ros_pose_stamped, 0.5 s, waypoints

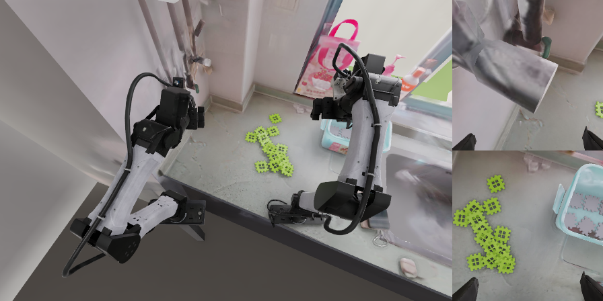R 258 -293 288, 45 -4 -89, -7 -100 1, 92. L 270 176 294, 81 1 -58, -1 -100 -3, 92. Camera -175 29 828, 49 2 -87, 1 -100 -1
right_pose: {position: {x: 0.2584, y: -0.2930, z: 0.2881}, orientation: {x: 0.973, y: -0.035, z: 0.230, w: 0.012}}
right_gripper: {position: 0.0918}
left_pose: {position: {x: 0.2702, y: 0.1760, z: 0.2940}, orientation: {x: -0.889, y: 0.011, z: -0.458, w: 0.013}}
left_gripper: {position: 0.0918}

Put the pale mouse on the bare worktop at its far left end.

right_pose: {position: {x: 0.1379, y: -0.3830, z: 0.2319}, orientation: {x: 0.915, y: -0.326, z: 0.224, w: 0.084}}
left_pose: {position: {x: 0.2439, y: 0.1785, z: 0.3342}, orientation: {x: -0.888, y: 0.027, z: -0.458, w: 0.004}}
